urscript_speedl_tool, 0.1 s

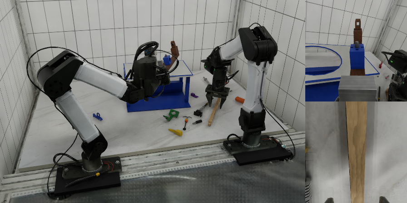R 296 652 1126, -1 100 0, 92 1 -38, 44. L 35 420 1011, 30 1 95, 92 -26 -29, 24. Camera 685, 0 49 87, 100 0 0

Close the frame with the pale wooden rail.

speedl(in_tool([-0.005, 0.003, 0.022, -0.02, -0.02, 0.00]), a=5) # right
rq_move(133) # right
speedl(in_tool([0.000, 0.000, 0.000, 0.00, 0.00, 0.00]), a=5) # left
rq_move(255) # left
